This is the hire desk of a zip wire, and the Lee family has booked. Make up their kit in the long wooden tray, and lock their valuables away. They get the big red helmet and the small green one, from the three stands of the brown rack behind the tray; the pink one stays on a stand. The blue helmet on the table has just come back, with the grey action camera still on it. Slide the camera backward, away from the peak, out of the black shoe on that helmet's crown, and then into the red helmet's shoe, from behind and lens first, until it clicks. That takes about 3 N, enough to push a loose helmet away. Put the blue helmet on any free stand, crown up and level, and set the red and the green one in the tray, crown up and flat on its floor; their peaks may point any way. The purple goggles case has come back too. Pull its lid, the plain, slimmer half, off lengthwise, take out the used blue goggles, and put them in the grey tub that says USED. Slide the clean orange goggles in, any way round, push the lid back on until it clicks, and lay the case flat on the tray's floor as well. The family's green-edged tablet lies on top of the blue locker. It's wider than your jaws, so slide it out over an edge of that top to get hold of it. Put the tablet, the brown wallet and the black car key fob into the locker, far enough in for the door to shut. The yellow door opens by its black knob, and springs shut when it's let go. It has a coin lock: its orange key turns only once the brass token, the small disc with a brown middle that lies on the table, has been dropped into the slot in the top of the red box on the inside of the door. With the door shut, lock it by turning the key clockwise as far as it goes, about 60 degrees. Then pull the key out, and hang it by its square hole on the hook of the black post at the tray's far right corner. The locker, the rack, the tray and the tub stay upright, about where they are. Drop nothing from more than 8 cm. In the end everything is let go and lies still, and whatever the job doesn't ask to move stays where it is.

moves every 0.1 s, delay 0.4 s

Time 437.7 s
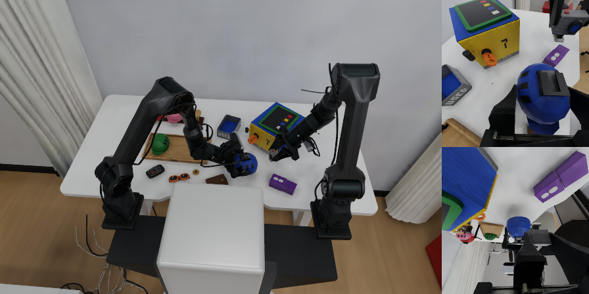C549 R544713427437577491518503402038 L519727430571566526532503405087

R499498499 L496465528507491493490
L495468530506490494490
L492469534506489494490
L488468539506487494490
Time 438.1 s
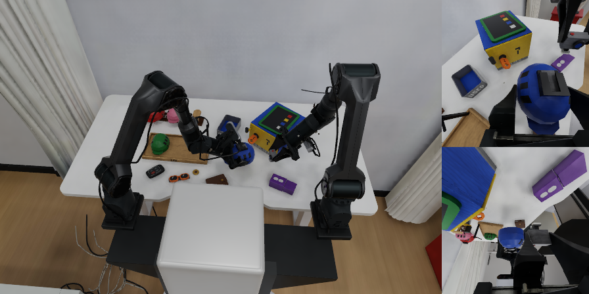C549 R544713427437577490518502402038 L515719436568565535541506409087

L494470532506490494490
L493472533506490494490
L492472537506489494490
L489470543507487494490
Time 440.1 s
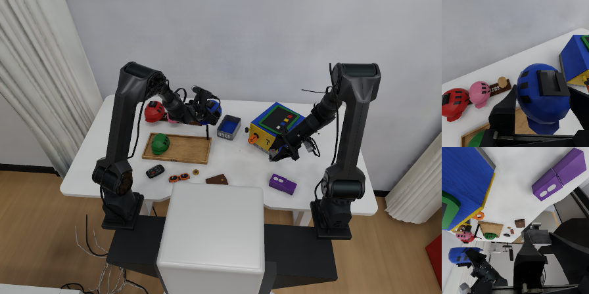C549 R544713427437577490517502402038 L485708483535559572587506452086

L490487536506491496490
L491494532504492496490
L492503531503492496490
L493509532502491497490
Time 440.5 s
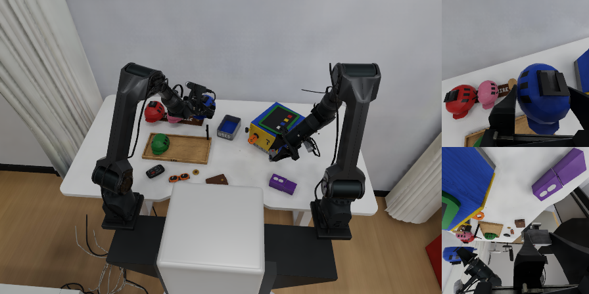C549 R544713427437577490517502402038 L479710492528559576593504463086

L496503526503493497490
L498499523504495498490
L501497521505496498490
L502496521505497498490
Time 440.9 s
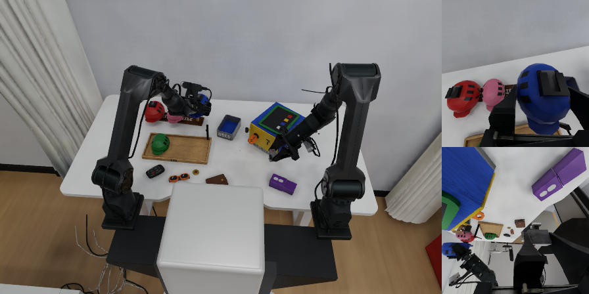C549 R544713427437577490517502402038 L474716500521561577596502473086

L502495519505497498490
L502492518505498498490
L503489517505498498490
L504488517506498498490
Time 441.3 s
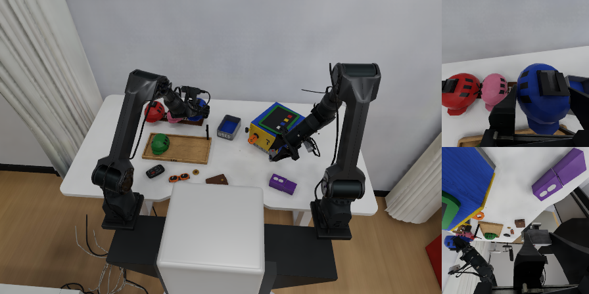C549 R544713427437577490517502402038 L471724503516564575598500479086

L504487517506498498490
L504487517506499498490
L504487518506499498490
L505484517507499498490
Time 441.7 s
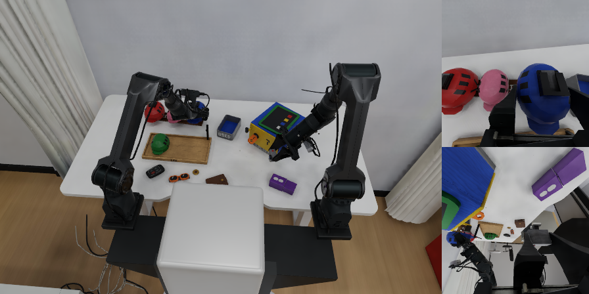C549 R544713427437577490517502402038 L470729504514566574598499482086

L506481516507500498490
L506479515507500498490
L506478516508500498490
L506478516508500499490
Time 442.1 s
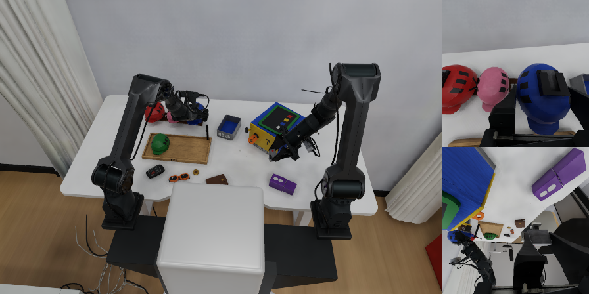C549 R544713427437577490517502402038 L469731504513567573599499483086

L506478516508500499490
L505480513507500499490
L503485509505500499490
L502489506503500499490
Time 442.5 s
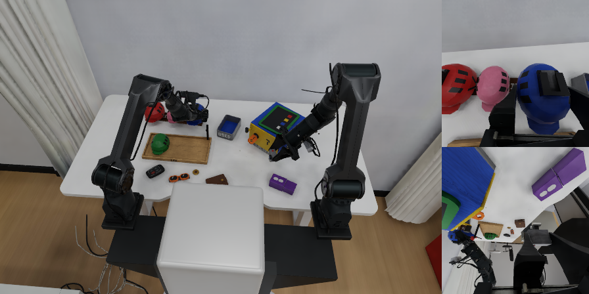C549 R544713427437577490517502402038 L469732505513567573599499484086

L502492504
L502494502
L501496501
hold
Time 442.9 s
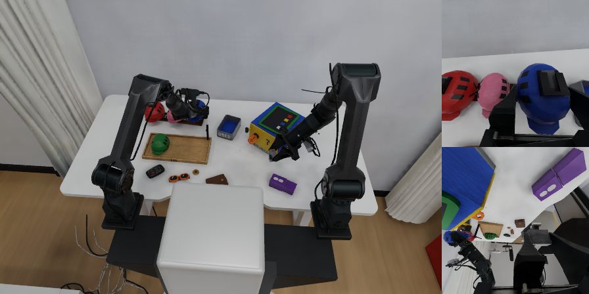C549 R544713427437577490517502402038 L470729507513564576599499484086

hold
hold
hold
L502511499
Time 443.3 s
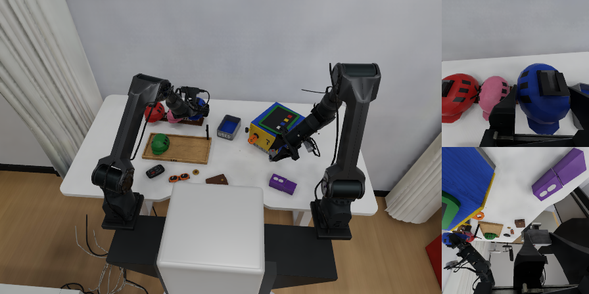C549 R544713427437577490517502402038 L470727509513562577599498484086

L503519499498500501490
L503520499
L503524497497500501490
L501524497497500501490
L500523497497500501490
L500521497497500501490
L500517497
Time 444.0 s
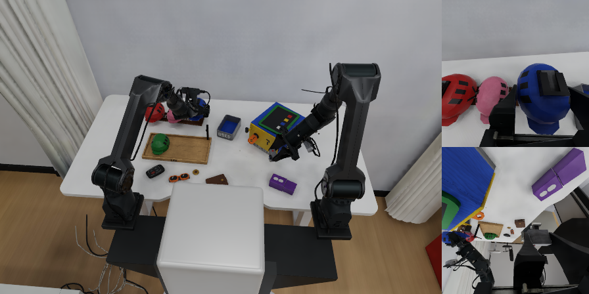C549 R544713427437577490517502402038 L471729509513562577599498484086

L500516497
L500516497
L501517497
L501518497498500501490
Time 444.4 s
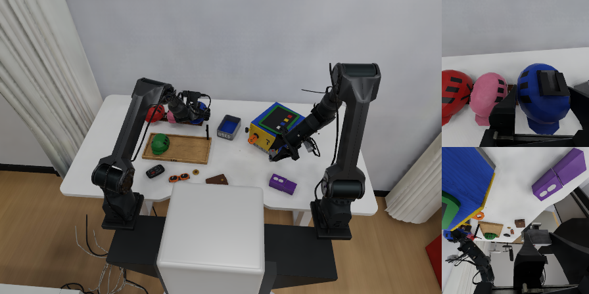C549 R544713427437577490517502402038 L471733509513563576599499484086

L501515497
L501511497
L501509496
L501508496498500501514
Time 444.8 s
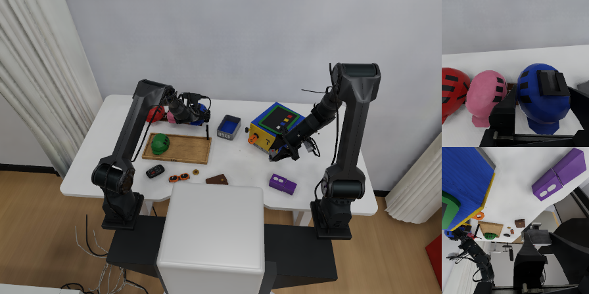C549 R544713427437577490517502402038 L471736509513564576599499484086

L501507497498500501510
L500505498499500500508
L499506497
L498507495
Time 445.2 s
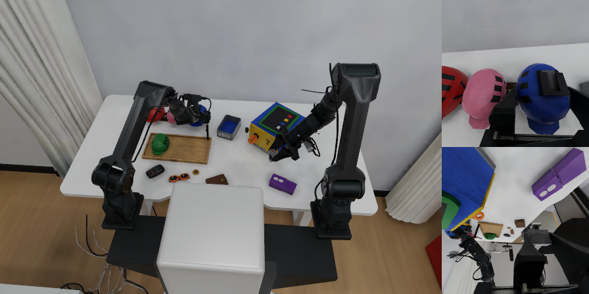C549 R544713427437577490517502402038 L471738509513564576599499484086

L498507495
L499506496
L499505496
L499505496
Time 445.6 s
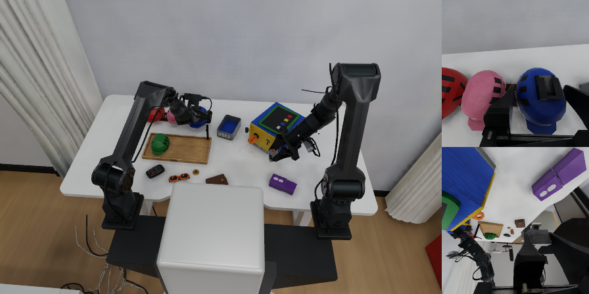C549 R544713427437577490517502402038 L471738510513564576599500484096

L499503497
L499502498
hold
hold
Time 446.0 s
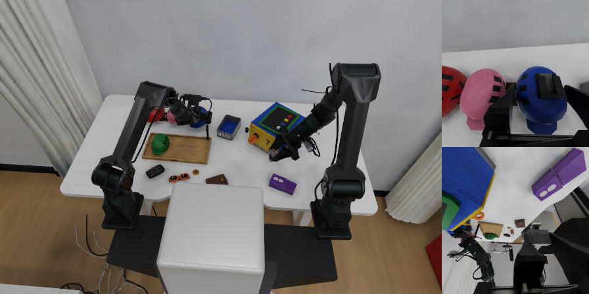C549 R544713427437577490517502402038 L471738509513564576599499484096

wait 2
L500490500
L500480500501500500500
L500465501503500499500
L501452504506500498500
L490443506507501498500
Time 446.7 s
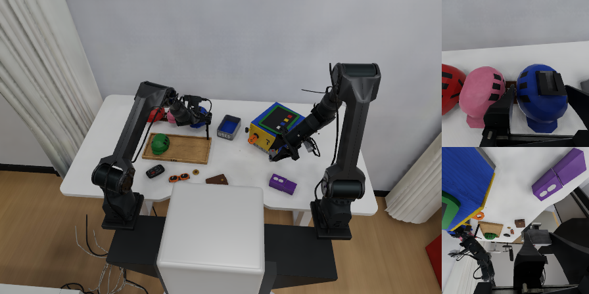C549 R544713427437577490517502402038 L471739508513565575599499484096

L479439507508502498500
L467451508507502498500
L460464508505500499500
L461475506503500500500
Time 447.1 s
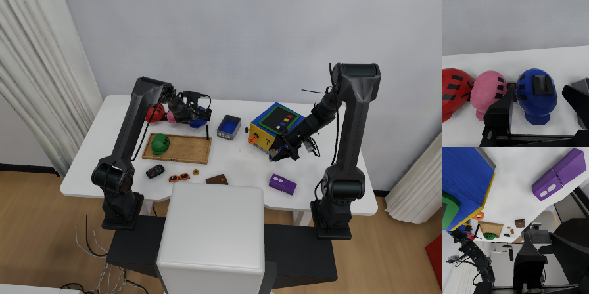C549 R544713427437577490517502402038 L471731507514564576599499483096

L461483505
L460487505502499500500
L460490505501499500500
L459493506501498500500
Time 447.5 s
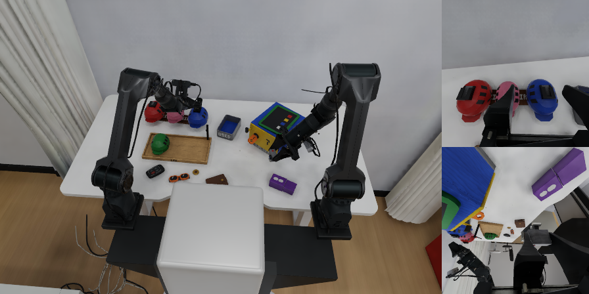C549 R544713427437577490517502402038 L460718509515560579598499482096

L458495506501498501500
L460496506500498501500
L460502506
L462507507499499500500
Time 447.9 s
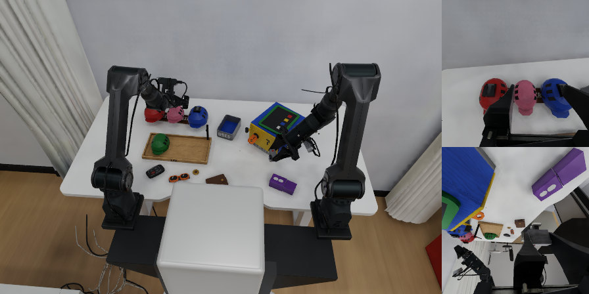C549 R544713427437577490517502402038 L447716510514560579599499483096

L465509508
L476507507500500501500
L484509507
L489510508500501500500
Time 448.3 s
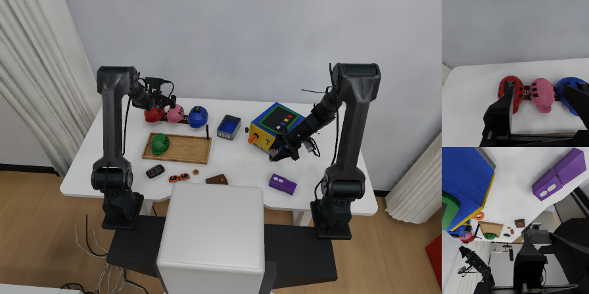C549 R544713427437577490517502402038 L433717511512561578599499486096

L491510508
L492509508500501500500
L492506507
L493504507
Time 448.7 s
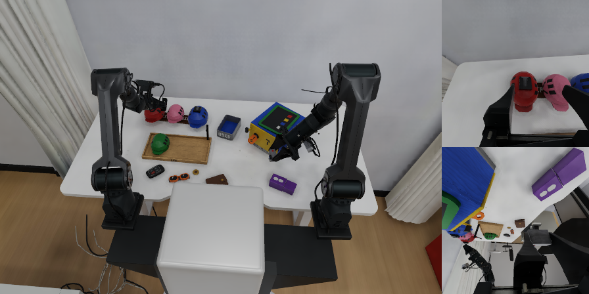C549 R544713427437577490517502402038 L425722511511563577599500486096

L494503507501500500500
L494503507
L494503507501501500500
L495502507
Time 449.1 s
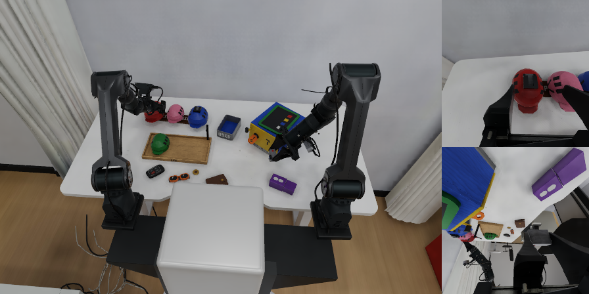C549 R544713427437577490517502402038 L422726512512565575599499485096

L496499506
L498497506
L498496505
L499496505
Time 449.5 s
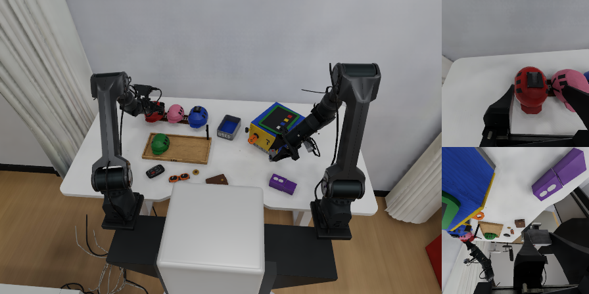C549 R544713427437577490517502402038 L421729512512565575599499484096

L499496505
L499496505
L499497503
L500498502
hold
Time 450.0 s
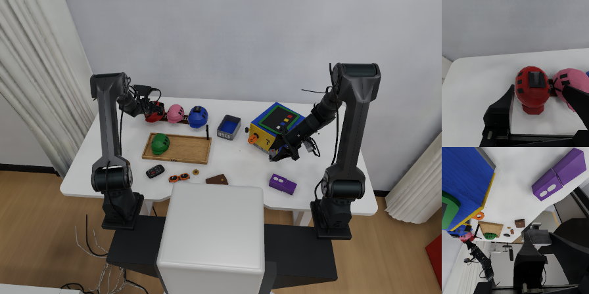C549 R544713427437577490517502402038 L420730513513565575599499484096

hold
hold
L501509503
L501517506
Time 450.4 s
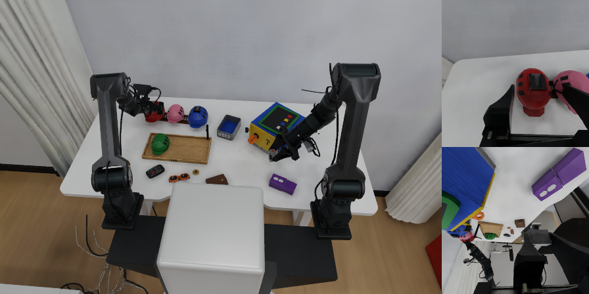C549 R544713427437577490517502402038 L420729514512565575599500484096

L502516505
L501515504499500500500
L500512505
L500511506
L500511504
L500508502
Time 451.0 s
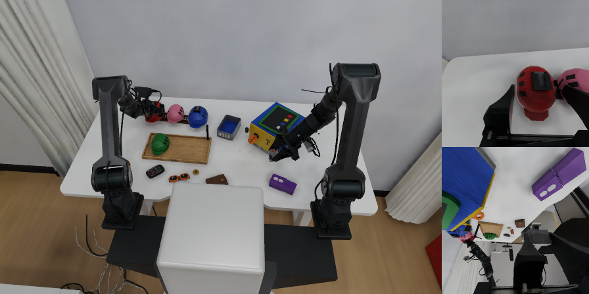C549 R544713427437577490517502402038 L420734515513565575599499484096

L501507502
L501507502
L502508502
L503509502
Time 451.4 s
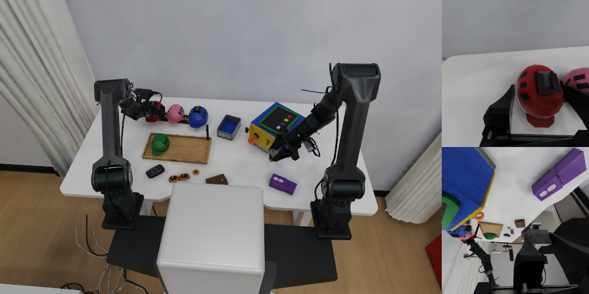C549 R544713427437577490517502402038 L420737517513565575599499484096

L503506501
L503502501
L503500501
L503500501500500500460
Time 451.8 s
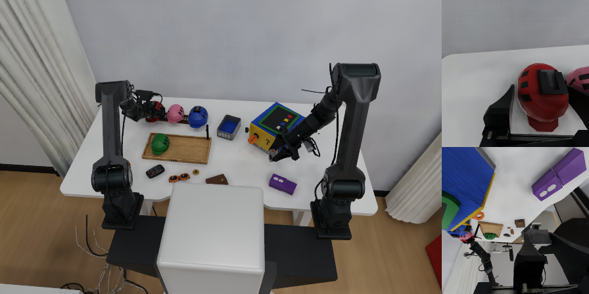C549 R544713427437577490517502402038 L420739517513565575599499484096

L503500500500500500460
L502500500499500500460
L502500500499501501460
L502500500500501501460
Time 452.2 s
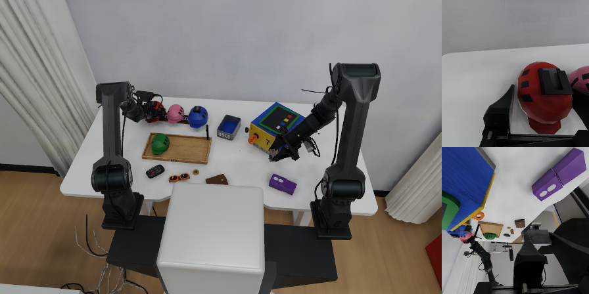C549 R544713427437577490517502402038 L420741517513565575599499484091

hold
hold
hold
hold
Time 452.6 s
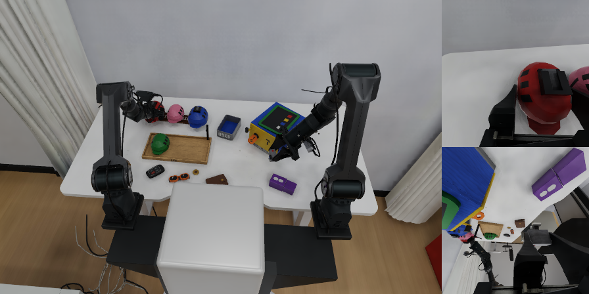C549 R544713427437577490517502402038 L420741518512565575599499484087

R500502500 L501490500
R500503501 L501480500501500500490
R500504501500499500490 L501467500503500500490
R500505501499498499490 L499453502506500500490
R500505501 L501443502508500500490
R500505502 L504440501509501499490
R500505502 L507441499509501499490
R500505502 L505453500508501498490
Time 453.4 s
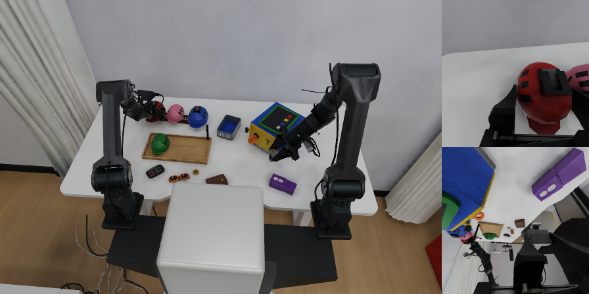C549 R544713427437577490517502402038 L421738516512566574599500483087

R501505502500499500490 L510457495508502498490
R501505502 L514457490508502498490
R500505503500498500490 L519455486508503498490
R500504503 L515461492507502498490
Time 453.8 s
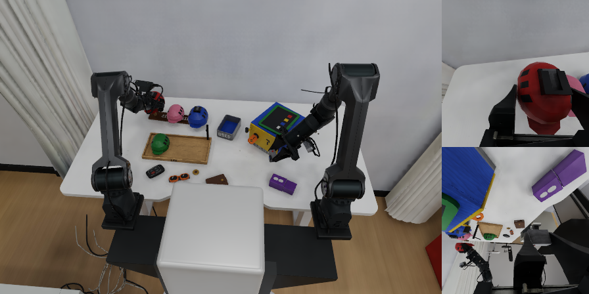C549 R544713427437577489518502402038 L422725515513563576598502482087

R500504502 L518468489506503498490
R500504501 L522474483504504497490
R500505501500498500490 L528476476503505497490
R500504501 L522479483504504497490
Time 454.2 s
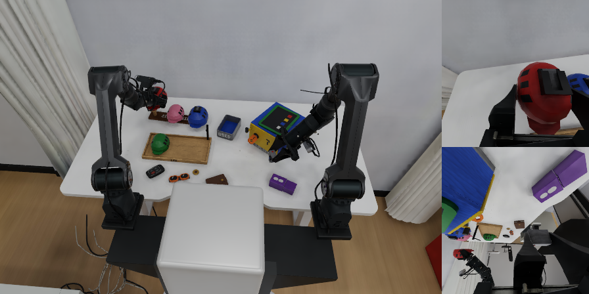C549 R544714427437577489519501402038 L428714510516560578598502478087

R500504502 L523481483504505498490
R500504502 L524484481503505498490
R500505502501497500490 L529486476502506497490
R500505501 L523486482502504497490
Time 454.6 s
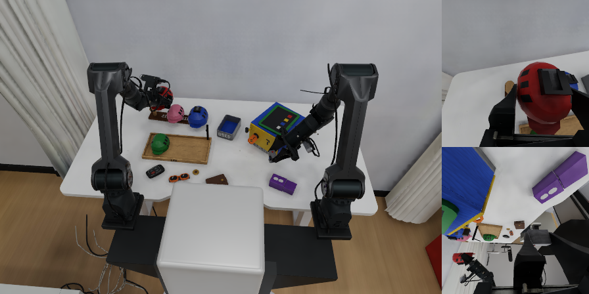C549 R544715427437577488519501402038 L436710503521560577596501473087

R500505501 L524488482502505497490
R500505502 L525488481502505498490
R500505502 L529490477502506498490
R500504502 L523490482503505498490
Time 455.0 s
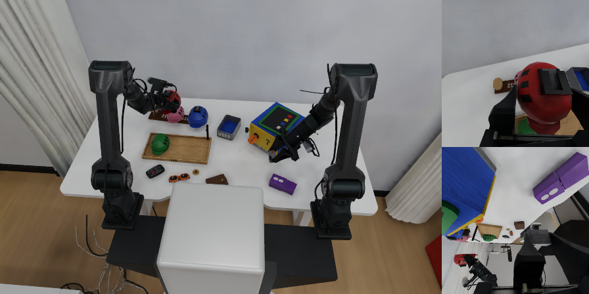C549 R544715428437577488520501402038 L444709496526561575594500467087

R500504502500498499490 L523490482503505497490
R500505502 L525490480502506497490
R501505502 L529491477502507497490
R501504502500498499490 L523490483502506497490
